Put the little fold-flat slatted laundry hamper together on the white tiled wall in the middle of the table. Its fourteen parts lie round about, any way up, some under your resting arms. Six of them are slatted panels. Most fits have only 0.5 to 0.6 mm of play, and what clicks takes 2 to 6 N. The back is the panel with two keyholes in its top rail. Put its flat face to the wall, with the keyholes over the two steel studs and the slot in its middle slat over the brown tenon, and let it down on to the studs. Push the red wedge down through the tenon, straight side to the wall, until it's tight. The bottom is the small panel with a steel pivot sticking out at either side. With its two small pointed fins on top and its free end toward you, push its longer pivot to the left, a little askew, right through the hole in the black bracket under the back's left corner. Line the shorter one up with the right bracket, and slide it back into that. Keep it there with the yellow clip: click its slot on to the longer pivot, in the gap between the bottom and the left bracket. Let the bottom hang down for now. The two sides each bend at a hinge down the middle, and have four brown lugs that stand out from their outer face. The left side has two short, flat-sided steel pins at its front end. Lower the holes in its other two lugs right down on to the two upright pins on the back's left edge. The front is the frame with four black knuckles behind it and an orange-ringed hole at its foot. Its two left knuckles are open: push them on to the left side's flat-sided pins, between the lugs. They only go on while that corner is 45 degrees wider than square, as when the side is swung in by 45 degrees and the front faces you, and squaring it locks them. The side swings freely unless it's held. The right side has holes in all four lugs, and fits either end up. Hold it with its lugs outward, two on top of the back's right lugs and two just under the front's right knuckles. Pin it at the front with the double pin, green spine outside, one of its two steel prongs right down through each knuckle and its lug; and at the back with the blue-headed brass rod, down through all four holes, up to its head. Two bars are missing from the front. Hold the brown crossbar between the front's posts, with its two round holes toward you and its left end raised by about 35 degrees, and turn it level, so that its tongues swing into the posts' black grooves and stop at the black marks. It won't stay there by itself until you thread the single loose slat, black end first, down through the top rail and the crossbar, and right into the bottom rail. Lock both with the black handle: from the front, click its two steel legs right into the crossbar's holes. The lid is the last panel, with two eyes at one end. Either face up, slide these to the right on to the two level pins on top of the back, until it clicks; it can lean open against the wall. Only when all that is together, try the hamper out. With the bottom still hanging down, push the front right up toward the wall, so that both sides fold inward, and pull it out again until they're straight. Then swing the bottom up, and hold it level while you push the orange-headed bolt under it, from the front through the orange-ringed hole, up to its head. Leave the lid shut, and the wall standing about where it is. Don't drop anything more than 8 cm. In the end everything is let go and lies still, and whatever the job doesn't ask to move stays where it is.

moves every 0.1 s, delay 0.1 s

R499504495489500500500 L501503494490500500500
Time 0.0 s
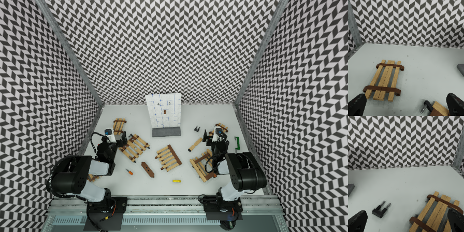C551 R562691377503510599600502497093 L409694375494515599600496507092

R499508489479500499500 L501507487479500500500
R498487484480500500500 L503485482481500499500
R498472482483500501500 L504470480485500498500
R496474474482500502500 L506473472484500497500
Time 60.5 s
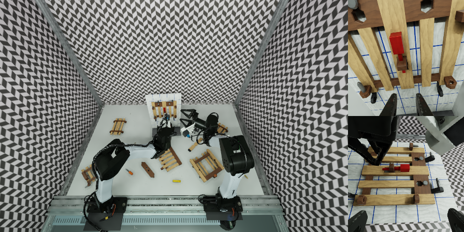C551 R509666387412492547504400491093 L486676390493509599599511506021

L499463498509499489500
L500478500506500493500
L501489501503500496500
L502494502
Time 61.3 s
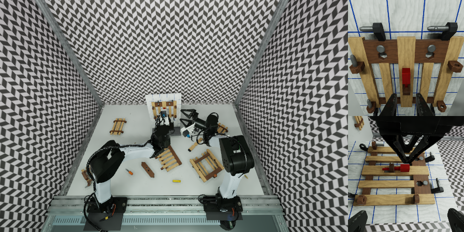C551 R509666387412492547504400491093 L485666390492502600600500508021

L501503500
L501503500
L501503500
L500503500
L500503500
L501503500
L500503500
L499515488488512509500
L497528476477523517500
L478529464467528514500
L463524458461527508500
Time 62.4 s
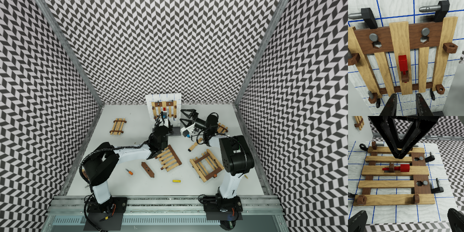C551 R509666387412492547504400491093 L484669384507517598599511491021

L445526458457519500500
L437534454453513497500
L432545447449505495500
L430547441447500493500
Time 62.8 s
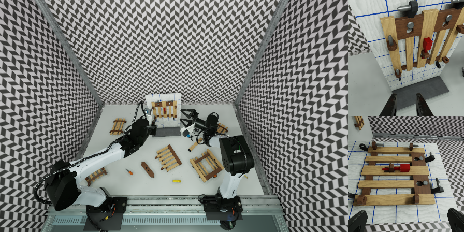C551 R509666387412492547504400491093 L463667374520547586598500478021

L429538438449492490500
L429526436453487488500
L431521435456481487500
L433521435457478487500
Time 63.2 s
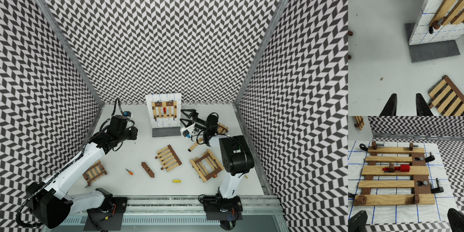C551 R509666387412492547504400491093 L438673360516577562598483497021

L434524438458475489500
L435525441460474491500
L435530448462474494500
L435536455464475496500
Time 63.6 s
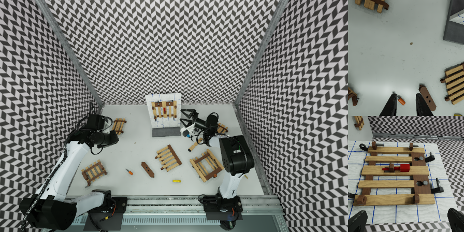C551 R509666387412492547504400491093 L414677345508593535591479535021

L439545460466480498500
L442549464469484498500
L454550466473490499500
L464552465475494498500
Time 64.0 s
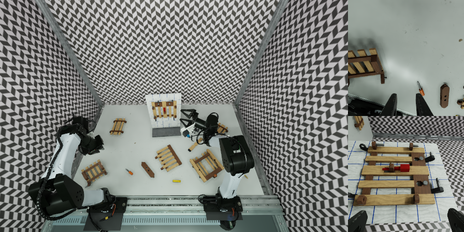C551 R509666387412492547504400491093 L393690337505600508579491561021

L479544470481499499500
L486535477487501500500
L492522485492502500500
L496514489494501500500
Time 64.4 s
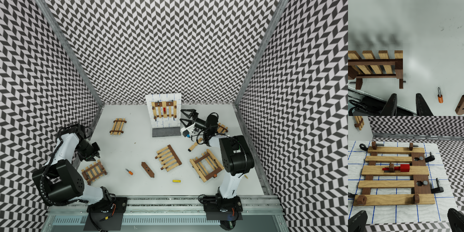C551 R509666387412492547504400491093 L388701331506600495578498563021

L497509491495501500500
L499508489495500499500
L500508488494500499500
L501508488494500498500
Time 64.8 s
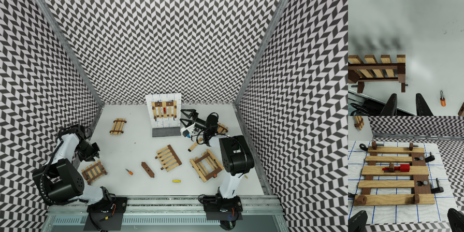C551 R509666387412492547504400491093 L387702332505600495578499563021

L501507489494500498500
L501504492496500499500
L501502494
L501500496
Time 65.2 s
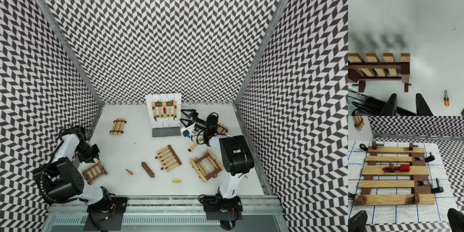C551 R509666387412492547504400491093 L387704329506599491578501563021

L501499498
hold
hold
hold
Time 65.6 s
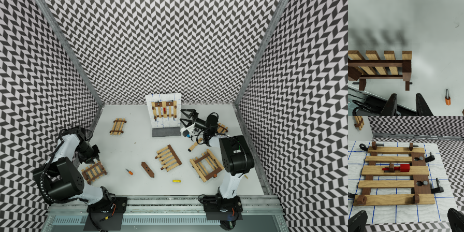C551 R509666387412492547504400491093 L387704329506599490578501563021

hold
L501504500501501500508
L502508500501501500508
L502510500
L501508503
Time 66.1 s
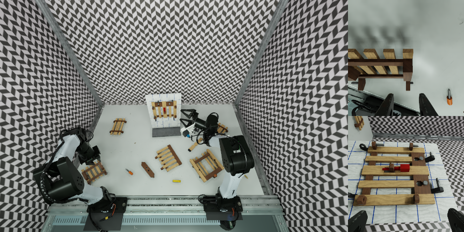C551 R509666387412492547504400491093 L388706327507599488578502563029

L500507505503501501500
L500508506503501501500
L500508505503501501500
L500507505503501501500
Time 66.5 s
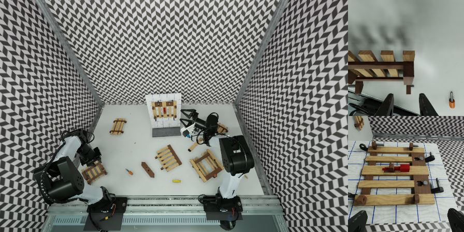C551 R509666387412492547504400491093 L388708327507599488578502563029

L500504506503501501500
L499502506503501501500
L499501506503501501500
L500501505
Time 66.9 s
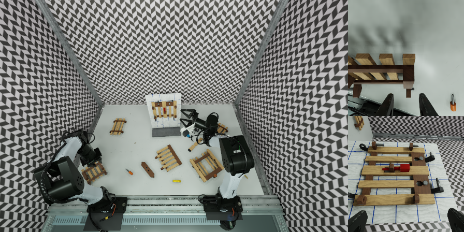C551 R509666387412492547504400491093 L388709327507599489578501563029

L500500505
L500500504
L500499503
L500499502
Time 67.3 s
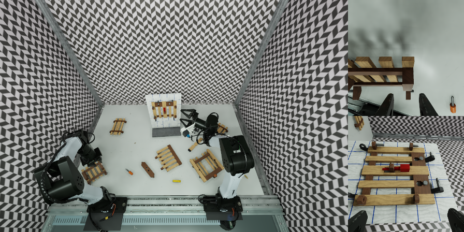C551 R509666387412492547504400491093 L388709328506599490578501562029

hold
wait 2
L501504500
L502508500
L502510500
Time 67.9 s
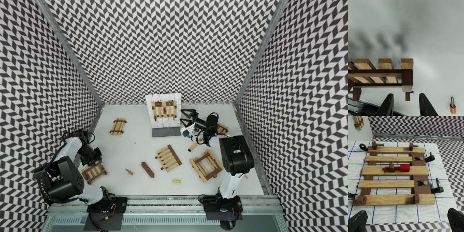C551 R509666387412492547504400491093 L388710328506599491578501562029

L501508500
L500507501
L500509501
L501510500
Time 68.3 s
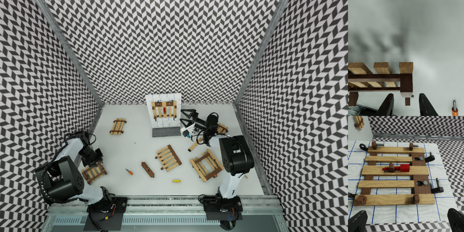C551 R509666387412492547504400491093 L389713328506599491579501562029

L501511500
L500508500
L500506501
L500504500
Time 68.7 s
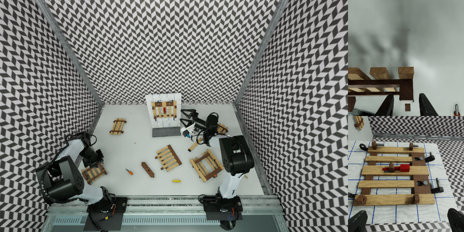C551 R509666387412492547504400491093 L389714328505600492579501562029

L500504500
L501504499
L501504499
L501504498
L501503498
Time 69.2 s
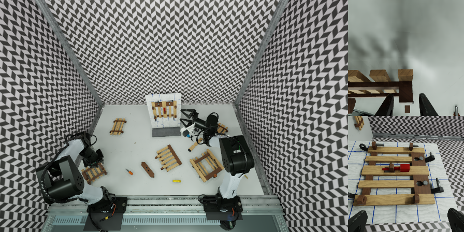C551 R509666387412492547504400491093 L389715328506600492579501562029

L501502499
hold
hold
hold
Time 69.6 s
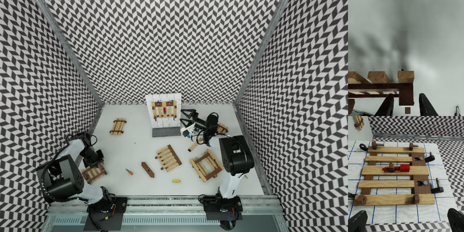C551 R509666387412492547504400491093 L389715327506599491579501562029

L500500500500500501471
L500500500500500500471
L500500500500500500489
L500500500500500500488
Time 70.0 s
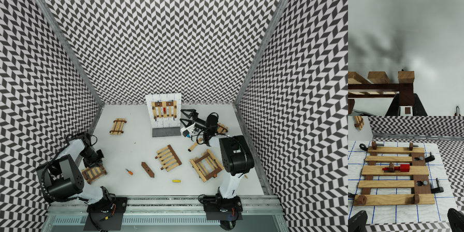C551 R509666387412492547504400491093 L389715327506599491579501562013

L500500500500500500488
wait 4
R497496498488500507460 L503487495498501499490
R495493496476500514460 L506475490496502497490
R492485490464499521460 L506461504504509498490
R487477482457498526463 L504450522515516499490
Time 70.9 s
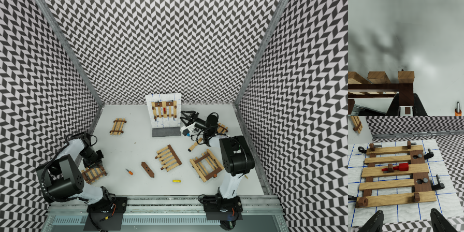C551 R509665387413492549513401507045 L390712326507599488580502561013

R485473477453497529473 L510445549531530503490
R485474475452497530490 L516444566542542505490
R488479476451497531500 L525445572547549507490
R489483476450497531500 L527444575549551509490
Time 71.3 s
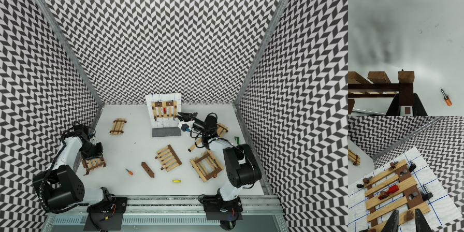C551 R503653378414488549537419546018 L394699340505598517595490530013

R491484476450496531500 L531439574551551512490
R492483476451496531500 L535434572552551514490
R493483477452495531500 L540428565553551516490
R494486477452495531500 L544424559553550517490
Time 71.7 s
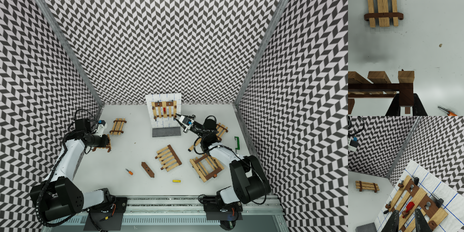C551 R500646369415485551552460576018 L404686359514584552598497479013

R495488477452495531500 L548420551555549519490
R495489478452494531500 L551417544556548520490
R495488479453494531500 L553413535558546522490
R496488480454494532500 L555410527560545522490
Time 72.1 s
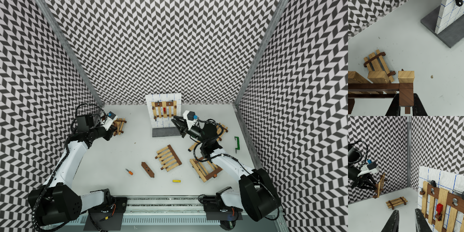C551 R498639360417482552551512585018 L418670372532560573577529443013

R496489482454493532500 L556409517562543523490
R496488483454493532500 L557408509564541523490
R494485488455493531500 L557410499566539523490
R493483490455493531500 L556411492567538523490
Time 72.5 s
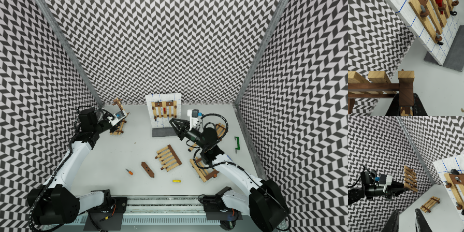C551 R496634353418480554533560573018 L434651378555530578542570443013

R485473496459493530500 L553417484568535522490
R479461501463493530500 L551424478569534521490
R470453507475494524500 L547433474569531520490
R464457515485495516500 L544440471569529518490
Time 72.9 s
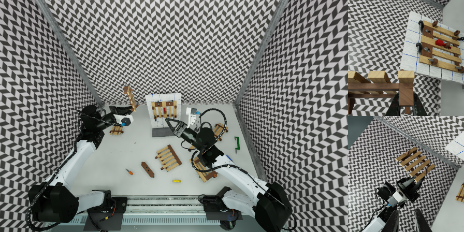C551 R489624351420476555507588547018 L450634375577503564512598481013

R464471520491497509500 L537452472562524515490
R467480520495498505500 L531461474555520512490
R474486516497499502500 L520471481540514508490
R479488513 L513478488528509504490
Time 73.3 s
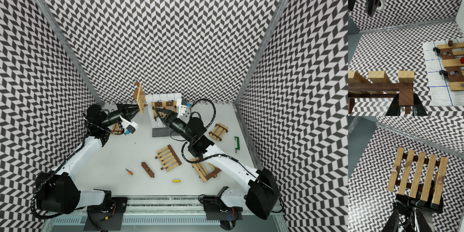C551 R478617357420475555499592540018 L461629370590490543499597523013

R487491507 L506480492519505502490
R493494503 L503479493515503500490
R495496501 L501479493512502500490
R496495500 L501479494511501500490
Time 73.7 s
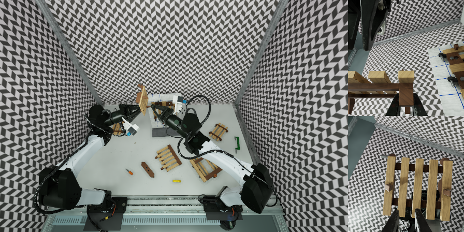C551 R476616359420476555499592539018 L463629369592489538499595531013

R496495500 L501481495510501500490
R496495500 L500481495509501499490
R496495500 L500483496508500499490
R497497500 L500489497505500499490
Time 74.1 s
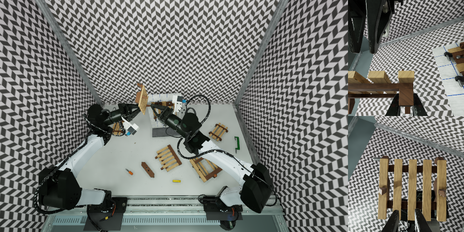C551 R476615359420476555498592539018 L463625368592486536499593537013

R499498500 L500494498
L500497499
hold
hold
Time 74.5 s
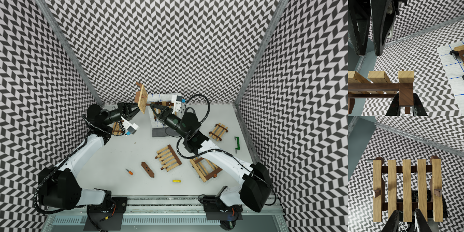C551 R475615359420475555498592539018 L463624368592485536500592540013

hold
R496498503
R492496506
R490496507500501501500
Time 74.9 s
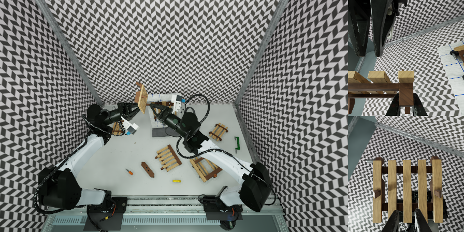C551 R474614360420475555498592540018 L463624368592485536500592540013

R492498506
R493499504
R494498505
R494496505
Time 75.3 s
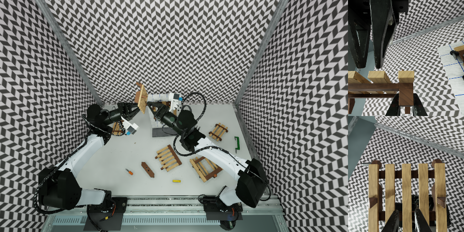C551 R472613362420475555498592540018 L463624368592485536500592540013

R493497505
R495499503
R497502502
R498504501
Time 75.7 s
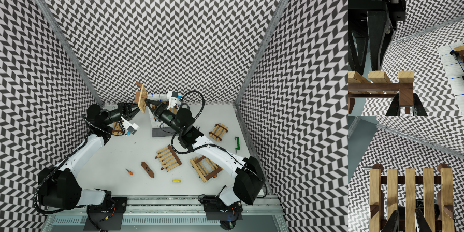C551 R470612363421474555497592540018 L463624368592485536500592540013

R499504501
R499503500
R499503500
R499503500
R499503500
R499503500
R499502500
hold
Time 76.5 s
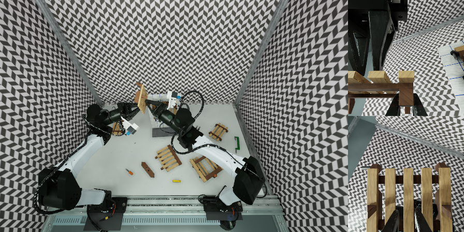C551 R470613363421475555498592539018 L463624368592485536500592539013

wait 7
R498499502
R495498504
R496498503
R495496503
R496494503
R496493502
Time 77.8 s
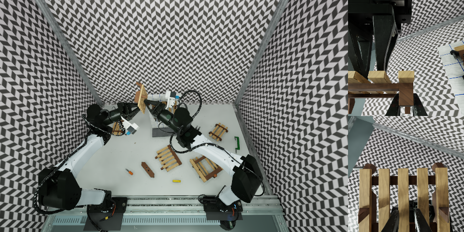C551 R468613365421476556499592539018 L463624369592485537500592539013

R494494502501500501500 L501501498
R493494502 L501502497
R493495501 L501502496
R494496499 L502502495501503502490
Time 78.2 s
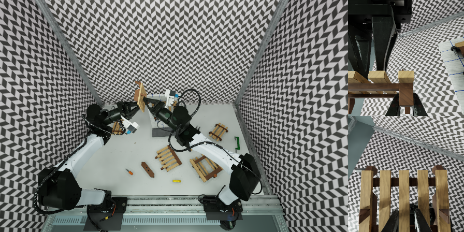C551 R467612367422475558499592539018 L462623370590484540500592538013

R495497497 L503502495501503502490
R496497496 L503502495501503502490
R496497496 L503502495501503501490
R496498496 L503502495501503501490
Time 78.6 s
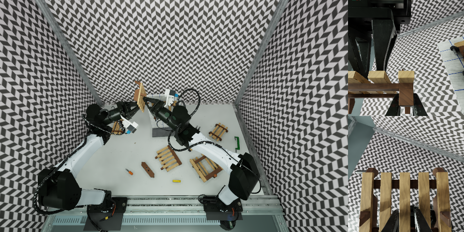C551 R467612367422475558499592539018 L462623370591484540499592538013

R496498497 L503502496501503501490
R497498497 L503503496501503501490
R497499497 L504503496501503501490
R497499497 L504503496501503501490
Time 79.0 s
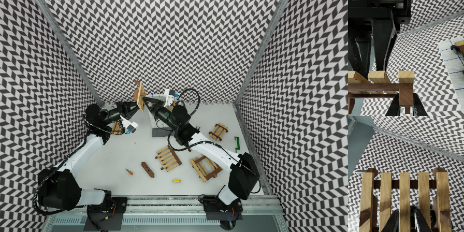C551 R467612367422475557499592539018 L462623370590484540499592539013

R498499497 L504503496500503501490
R498499497 L504503496500503501490
R498499497 L504503496500503501490
R498499497 L504503496500503501490
R498499497 L504503496500503501490
R498499497 L504503496500503501490
R498499497 L504503496500503501490
R498499497 L504503496500503501490
R498499497 L504503496500503501490
R504501494 L504503496500503501490
R509503492 L504503496500503501490
R512504490 L504503496500503501490
R514504489 L504503497
R514504491 L502502500
R515504493 L500501503
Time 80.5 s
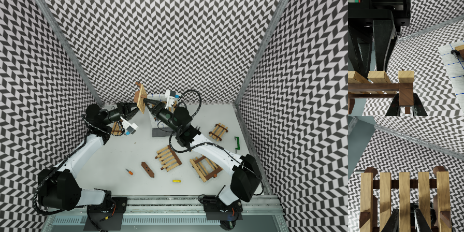C551 R468612364421475556499592539018 L463623367593485535500592540013

R515504493 L498501505499497499490
R516505494 L497500507499496499490
R517505494 L495500508498495499490
R515505496 L494500510498495499490
